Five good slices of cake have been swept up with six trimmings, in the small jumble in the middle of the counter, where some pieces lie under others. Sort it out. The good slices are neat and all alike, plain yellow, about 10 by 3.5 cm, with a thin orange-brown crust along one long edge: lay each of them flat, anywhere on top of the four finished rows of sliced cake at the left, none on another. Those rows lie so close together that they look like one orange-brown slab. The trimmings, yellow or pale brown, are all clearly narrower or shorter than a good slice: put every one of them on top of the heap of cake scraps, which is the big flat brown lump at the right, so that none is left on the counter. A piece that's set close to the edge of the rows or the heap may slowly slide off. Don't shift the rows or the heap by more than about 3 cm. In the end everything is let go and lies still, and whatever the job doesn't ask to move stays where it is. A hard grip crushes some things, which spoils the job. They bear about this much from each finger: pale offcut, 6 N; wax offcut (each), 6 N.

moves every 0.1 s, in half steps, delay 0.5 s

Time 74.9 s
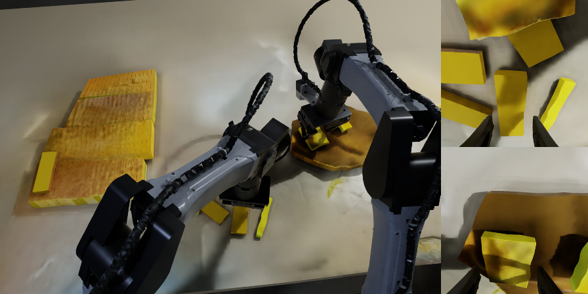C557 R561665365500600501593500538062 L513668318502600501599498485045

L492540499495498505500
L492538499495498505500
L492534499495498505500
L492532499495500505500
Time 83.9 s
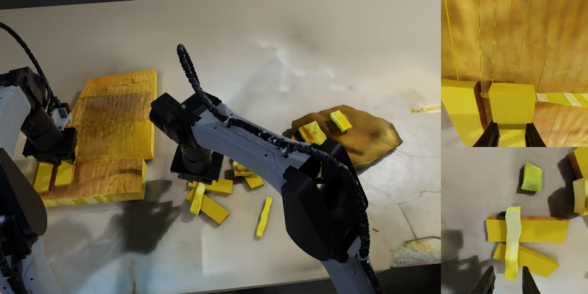C557 R488663330498600501598502480031 L408663343500600499600500508029

R500520498
R500520498
R500520498
R498520498
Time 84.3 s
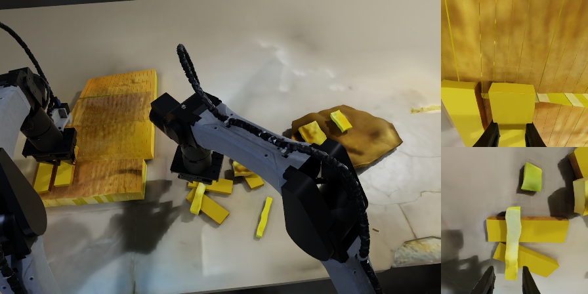C557 R488663330498600501598502480031 L408663343500600499600500507029

R498520498
R498518498
R498512498
R498510498
R498510498
R498512498
R498510498
R498510498
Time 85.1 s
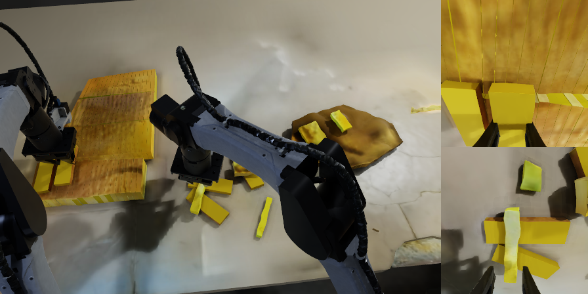C557 R488665330499600501598501479031 L408662343500600500600500507029

R498510498
R501520496 L500504498
R501528494 L500508500
R501534494498502498500 L500512498
R498530498 L502514496
R494524499 L503516494
R496524499 L503518490
R496526499 L505520489
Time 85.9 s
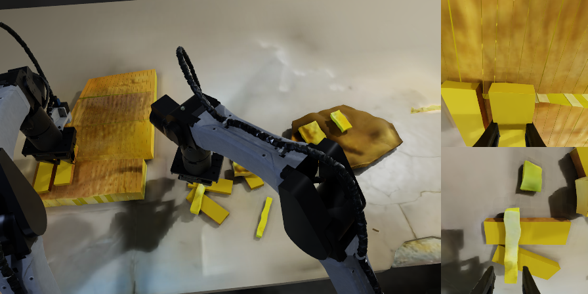C557 R488665330499600500598501479031 L408662343500600500600500507029

R496522499 L505520489
R496518499 L505516489494500497516
R496516498 L505514489496500499516
R498516498 L503514490496500499510
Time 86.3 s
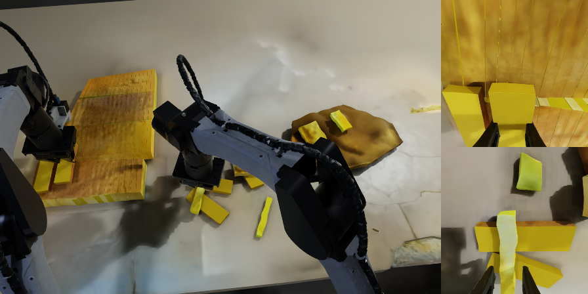C557 R489669329499600500598501478031 L407663345499600502600501507029

R498514498 L505514489
R499512496 L505510489
R499510496 L505512489
R499510496 L505510489
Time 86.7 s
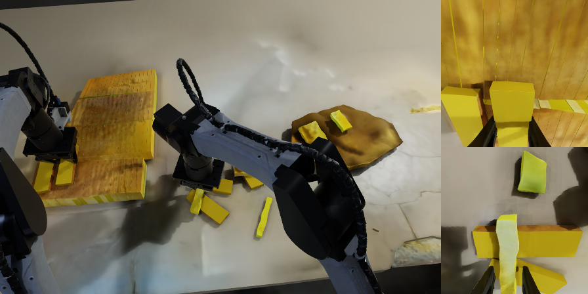C557 R488671330499600501598501478031 L407663344499600502600501507044

R499510496 L505510489
R499510496 L505510489
R499510496 L505510489
R499510496 L505510489
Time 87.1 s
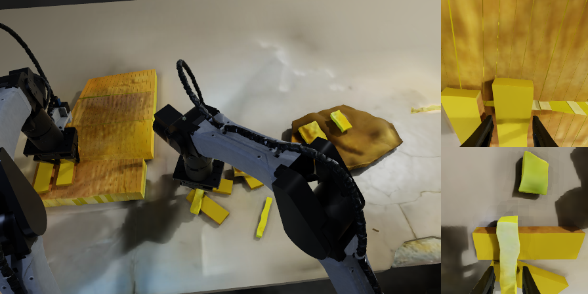C557 R488671330499600501598501478031 L407664344499600502600501507045

R499510496 L505508489
R501508496 L503506492
R500506498 L502502496
hold
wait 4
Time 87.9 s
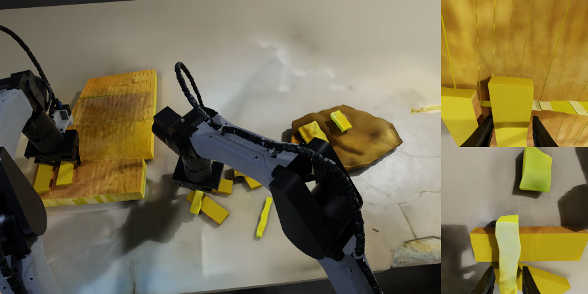C557 R488672329500600500598500478031 L408665343500600501600500507045

hold
R502500500500502500477 L502496498
R500500500500502500477 L502490498
R500500500500500500489 L500484498
L500480498
R500486502 L502470498
R500472502 L504460501
R502446502 L506450503
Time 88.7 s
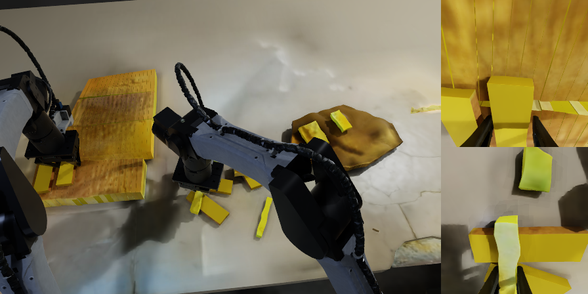C557 R488673329500600500597500478008 L408665343500600500600500507045

R502422502 L508446501
R519410510502496500500 L529446494502494500500
R540406515500494500500 L550448488502490500500
R551416512500492498500 L556450487504488501500
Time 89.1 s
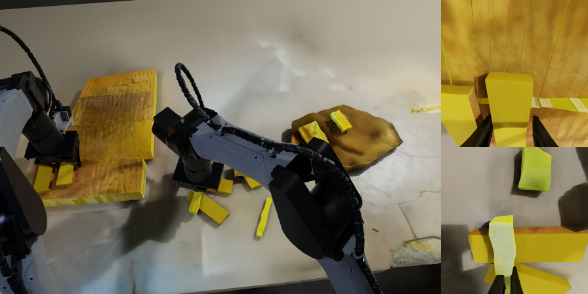C557 R488673329500600500597500478008 L408664342500600499600500507045

R568420523502490500500 L563450482506486501500
R577424530504486502500 L563454480506480501500
R585424533505484505500 L567460478506476501500
R568438523505486505500 L550466490508480501500
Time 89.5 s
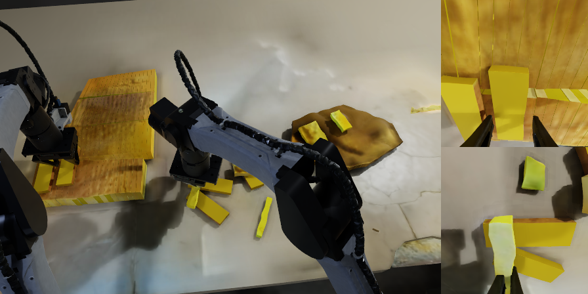C557 R488666330500600500598500478008 L409662342501600498600499508045

R570452519504482502500 L552468490508478501500
R572462521504480502500 L554470491510476501500
R581464526504478502500 L567470484508472501500
R565462524506482503500 L554470491510478501500
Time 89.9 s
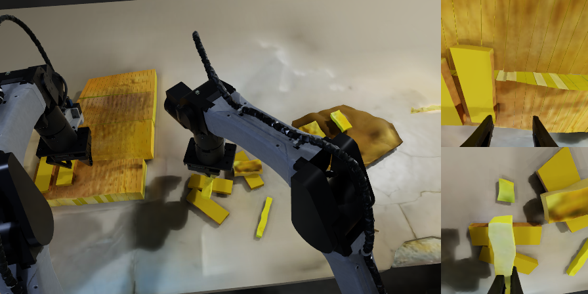C557 R498659335501600498598499481008 L421658338501600496599500514045

R567460529507480505500 L555468495510476501500
R569460529507478505500 L556472491510472501500
R579462532508474503500 L564474486508468501500
R563462528509480505500 L552474488508474499500
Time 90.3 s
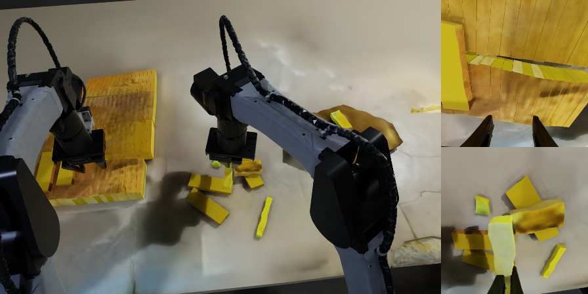C557 R510658338502600497599498487008 L430658335501600495597500522045

R565464528510478503500 L556472491510474499500
R567464529510476503500 L558474489510472499500
R576464536510474503500 L567476484508468499500
R563464530510480503500 L554474489508474499500
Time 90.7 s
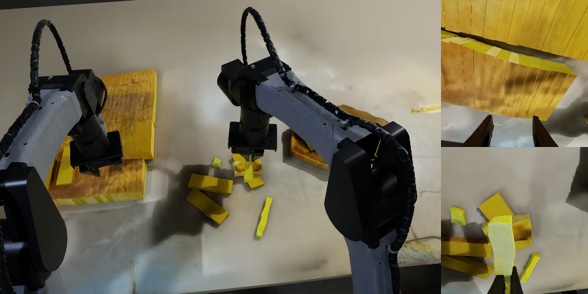C557 R521657343502600496600498493008 L439657333500600495595501531045

R566464533510480503500 L556476489508472499500
R568464535510476503500 L556476487508470499500
R576464540510474503500 L565476482508468499500
R560464534510478501500 L554476487508474499500
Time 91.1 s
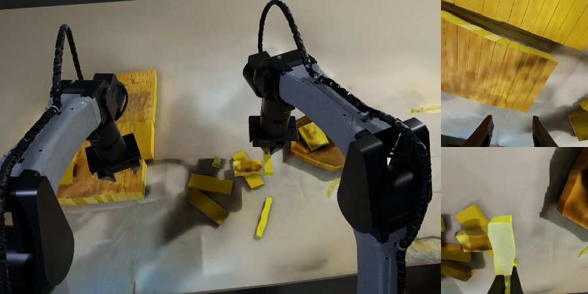C557 R531657347501600496600499501008 L448657331500600496591502541045

R565472530508478501500 L554476487508472497500
R569480529504476501500 L556478485506470497500
R576482534502474500500 L565478482506468497500
R563484530502480500500 L552478484506474499500
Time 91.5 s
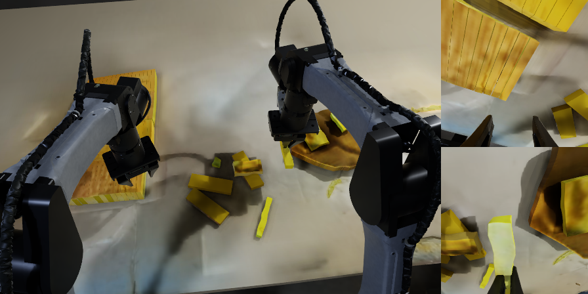C557 R542656352500600497600500508008 L458657328500600496586502550045

R567486527502480500500 L555480483506474497500
R567486525500478498500 L555484483506472499500
R577486532502476500500 L565486482506470499500
R563486524502480500500 L552484486506478497500
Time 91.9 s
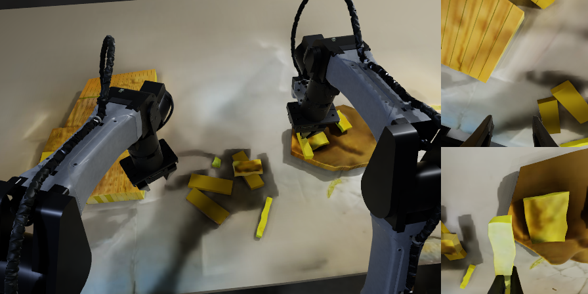C557 R553654357500600500599500515008 L467657326500600497581502559045

R568488521500482500500 L550490488504478499500
R568488523500480500500 L548496490504476499500
R577490532502478498500 L554502487504476499500
R558490519500482500500 L546502490502482498500
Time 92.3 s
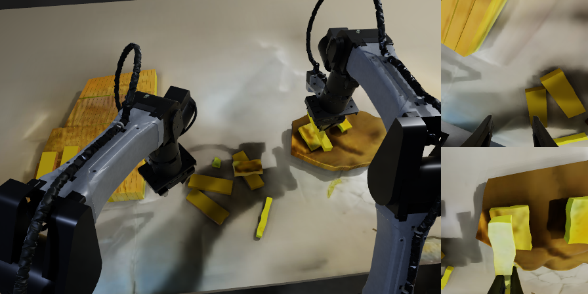C557 R562654362500600500598500521008 L475657324500600497575502566045

R563496514500484498500 L535516494502484498500
R559496513500484498500 L524528499500484500500
R556496517502484498500 L520538501498484500500
R541496513502488500500 L516534498498488502500
